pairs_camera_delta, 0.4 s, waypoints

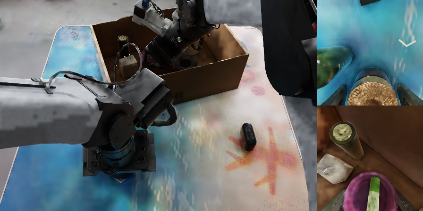R -9 -124 766, -53 26 81, 52 -66 54, 69. L -70 107 594, -3 38 92, 100 -5 6, 76. Camera 554, 0 -63 -78

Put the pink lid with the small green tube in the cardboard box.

R: position x=+0 y=+2 z=+1 rotation rx=-0.1 ry=+0.0 rz=+0.0 grip=-16 | L: position x=-1 y=-1 z=+1 rotation rx=-0.4 ry=+0.2 rz=+0.1 grip=+1
